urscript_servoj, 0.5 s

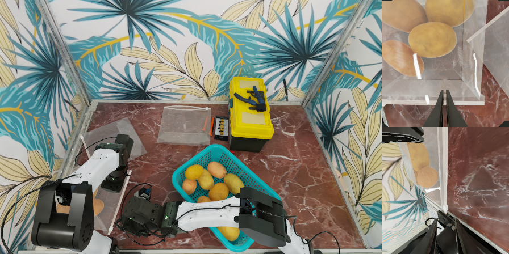R joints 78 127 88 -3 -2 88, 107 274 73, 10 75 -66, -10 -65 -75, 29. L joints -5 86 53 -56 -18 -88, 248 333 69, 3 32 -95, 99 -14 -2, 4. Camera -118 68 875, 63 -3 -78, -1 -100 3
servoj([1.3551, 2.2123, 1.5382, -0.0442, -0.0322, 1.5288]) # right
rq_move(177) # right
servoj([-0.0913, 1.5001, 0.9302, -0.9843, -0.3201, -1.5298]) # left
rq_move(245) # left

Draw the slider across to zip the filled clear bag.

servoj([1.3699, 2.2624, 1.5488, 0.0392, -0.0212, 1.5389]) # right
rq_move(179) # right
servoj([-0.0845, 1.5207, 0.9180, -0.9545, -0.3461, -1.5320]) # left
rq_move(255) # left
